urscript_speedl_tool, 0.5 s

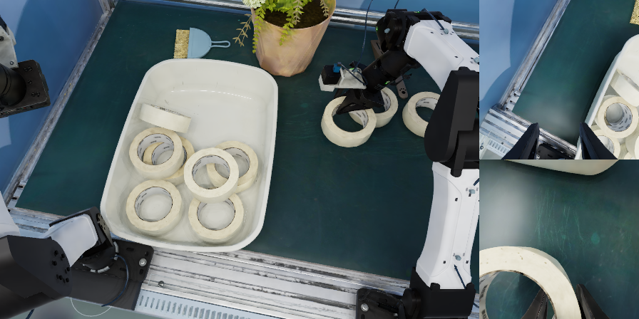R 234 670 507, -49 87 -2, -8 -3 100, 26. L -356 484 380, -14 87 47, 95 -1 31, 42. Camera 746, 0 88 47, 100 0 0

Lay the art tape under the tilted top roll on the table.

speedl(in_tool([-0.007, -0.002, 0.011, 0.00, -0.02, 0.00]), a=5) # right
rq_move(255) # right
speedl(in_tool([0.000, 0.000, 0.000, 0.00, 0.00, 0.00]), a=5) # left
rq_move(141) # left
